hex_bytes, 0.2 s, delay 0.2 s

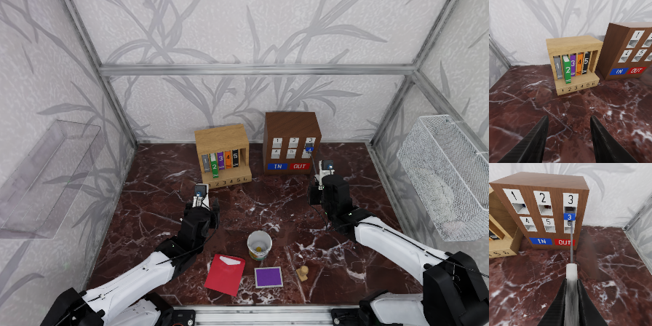R 258 717 510, 0 47 89, 100 -5 2, 16. L -122 717 436, 7 35 94, 100 0 -7, 57. Camera 889, 0 77 64, 100 0 0

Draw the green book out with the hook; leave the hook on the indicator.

8347FB854800800800FF180080080080080080064A
